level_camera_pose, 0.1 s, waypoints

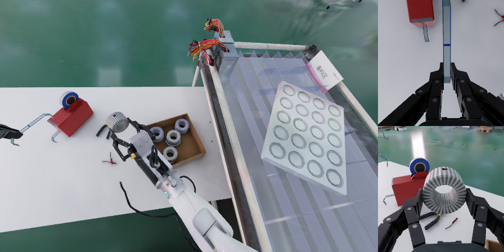R -153 522 266, -68 13 73, 73 1 68, 62. L -432 507 207, 16 97 19, 85 -3 -52, 10. Camera 717, 14 87 47, 99 -15 0
R462630317432513573573501568062 L392627302516597519585497448010

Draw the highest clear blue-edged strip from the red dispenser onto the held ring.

R462631317433513573574501568045 L403624306516597519585497447005
